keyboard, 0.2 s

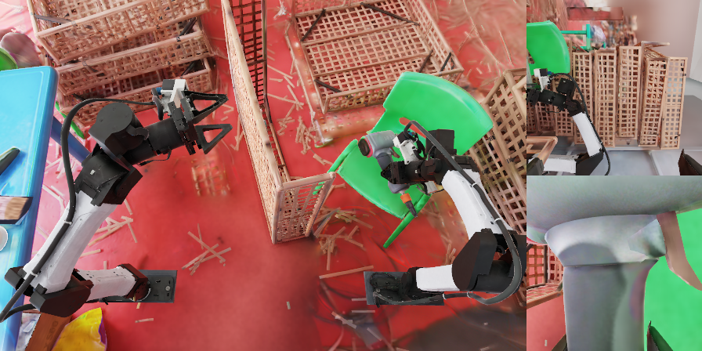R 378 919 386, -33 88 33, 93 26 24, 47. L -85 531 346, 91 1 41, 1 -100 0, 91. Camera 1032, -1 92 38, 100 1 0

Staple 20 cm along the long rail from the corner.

R> f10 w1 x43
